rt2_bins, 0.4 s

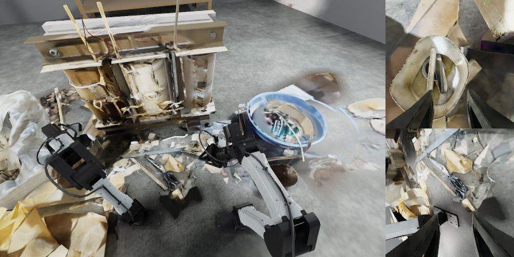R 205 -60 208, 16 68 -71, -9 -71 -70, 40. L 332 585 124, 60 18 -78, 35 -93 5, 40. Camera -126 -25 829, 63 3 -78, 4 -100 -1

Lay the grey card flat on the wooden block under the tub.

0 128 128 128 128 128 128 152 111 87 121 138 99 113 123
